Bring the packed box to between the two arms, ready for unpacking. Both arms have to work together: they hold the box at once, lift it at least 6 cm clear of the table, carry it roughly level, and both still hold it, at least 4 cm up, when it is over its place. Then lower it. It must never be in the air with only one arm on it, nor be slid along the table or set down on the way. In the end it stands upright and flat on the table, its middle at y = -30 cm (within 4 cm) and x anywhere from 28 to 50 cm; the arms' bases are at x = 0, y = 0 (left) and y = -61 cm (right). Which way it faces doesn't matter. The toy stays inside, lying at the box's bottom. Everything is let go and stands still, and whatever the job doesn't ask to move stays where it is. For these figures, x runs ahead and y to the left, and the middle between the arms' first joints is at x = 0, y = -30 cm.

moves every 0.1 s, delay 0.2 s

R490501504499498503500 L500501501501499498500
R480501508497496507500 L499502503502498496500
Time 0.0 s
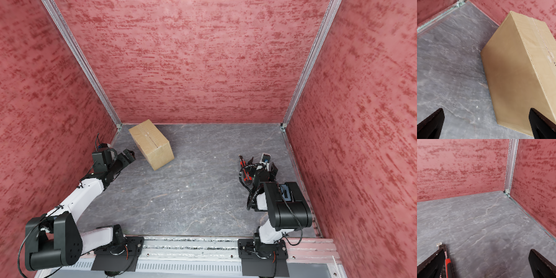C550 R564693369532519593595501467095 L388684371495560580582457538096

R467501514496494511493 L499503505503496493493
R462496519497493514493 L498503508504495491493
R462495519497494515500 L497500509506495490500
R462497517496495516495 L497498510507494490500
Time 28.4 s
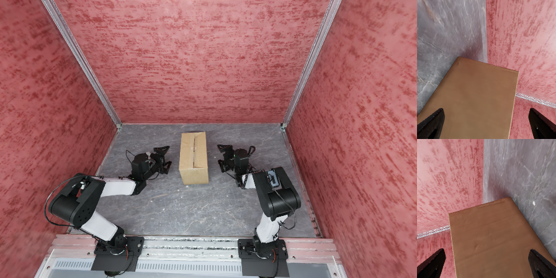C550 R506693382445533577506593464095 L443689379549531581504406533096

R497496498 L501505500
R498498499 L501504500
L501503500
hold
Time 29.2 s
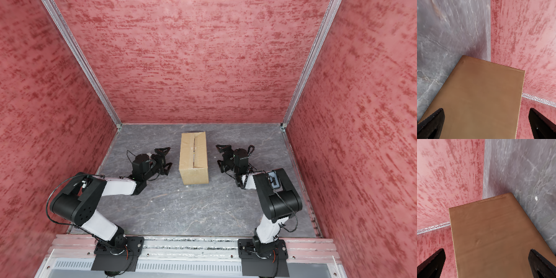C550 R505692381443533575508593465095 L443691379550533580505406535096

hold
hold
hold
hold
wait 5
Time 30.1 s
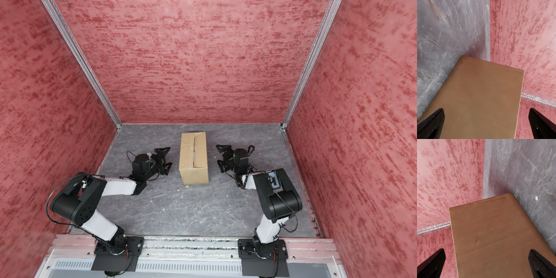C550 R505692381443533575508593465095 L443690379550532580505406534096

hold
hold
hold
hold
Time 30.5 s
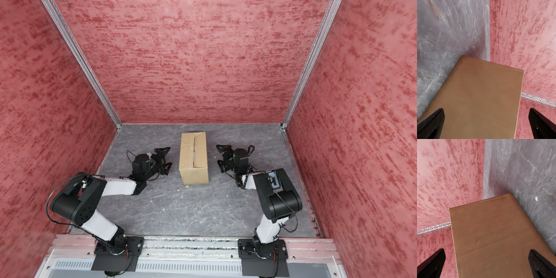C550 R505692381443533575508593465095 L443690379550532580505406534096

hold
hold
hold
hold
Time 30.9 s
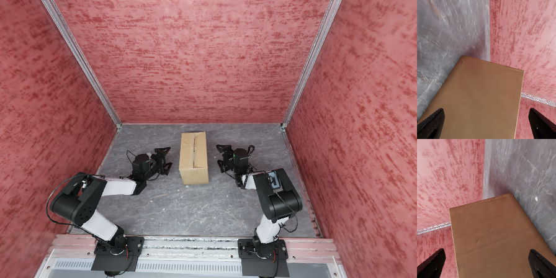C550 R505692381443533575508593465095 L443690379550532580505406534096

done
